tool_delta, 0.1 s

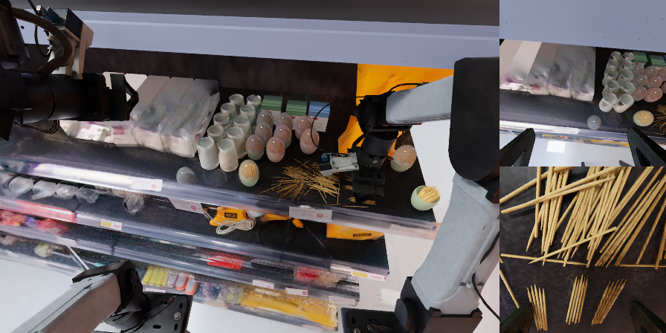R 262 557 400, 1 100 2, 14 -2 99, 92. L -257 255 383, 10 56 82, 99 -2 -11, 92. Camera 572, -3 76 64, 100 4 0

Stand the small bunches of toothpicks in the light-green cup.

R500497496499501501500 L500500500
